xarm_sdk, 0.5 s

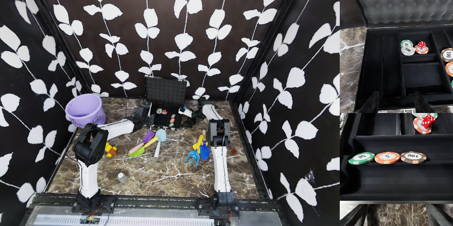R 527 -154 15, 10 71 -70, 99 -16 -3, 84. L 498 82 85, 74 -16 -66, -22 -98 -1, 49. Camera -124 -55 875, 64 0 -77, 2 -100 2
right.set_servo_cartesian([526.7, -154.4, 14.6, -177.7, -45.4, 79.1])
right.set_gripper_position(764)
left.set_servo_cartesian([498.1, 81.7, 85.0, -179.4, -48.8, -13.0])
left.set_gripper_position(451)

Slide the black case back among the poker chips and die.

right.set_servo_cartesian([531.6, -110.6, 21.0, -179.5, -44.5, 77.3])
right.set_gripper_position(768)
left.set_servo_cartesian([498.3, 81.6, 85.1, -179.4, -48.9, -13.0])
left.set_gripper_position(458)
